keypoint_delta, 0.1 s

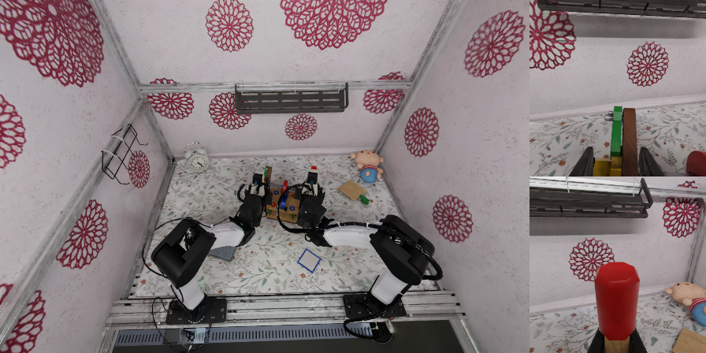R 170 635 526, 24 -7 97, 97 -1 -24, 14. L -16 671 543, 19 2 98, 98 -1 -19, 34. Camera 891, -1 77 64, 100 1 0

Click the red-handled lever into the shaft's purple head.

R500498501514500497489500503 L500500500504501499495501501
